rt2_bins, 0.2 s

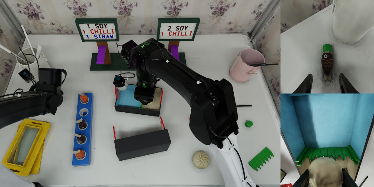R 364 -30 63, -2 -3 -100, 98 -20 -2, 48. L 386 382 45, 49 57 -66, 76 -65 0, 45. Camera 8 -9 717, 49 0 -87, 0 -100 0

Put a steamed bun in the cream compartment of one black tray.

0 128 129 115 130 128 128 117 128 128 128 128 128 128 122
